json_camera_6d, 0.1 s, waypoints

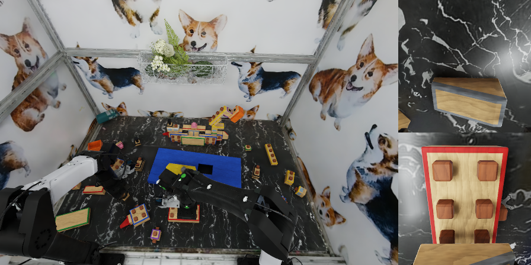R -43 302 700, -3 65 76, 3 -76 65, 63. L -350 248 762, -2 66 75, 85 42 -34, 85. Camera 803, 2 -65 -76
{"right": {"position": [-0.043, 0.302, 0.700], "rotation": [-0.999, -0.037, -0.002, 0.027, -0.759, 0.651], "gripper": 0.063}, "left": {"position": [-0.350, 0.248, 0.762], "rotation": [0.533, -0.630, 0.565, 0.846, 0.415, -0.335], "gripper": 0.085}}

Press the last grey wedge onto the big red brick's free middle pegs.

{"right": {"position": [-0.041, 0.309, 0.707], "rotation": [-0.999, -0.042, 0.005, 0.035, -0.760, 0.648], "gripper": 0.022}, "left": {"position": [-0.351, 0.261, 0.777], "rotation": [0.525, -0.632, 0.569, 0.851, 0.405, -0.335], "gripper": 0.086}}
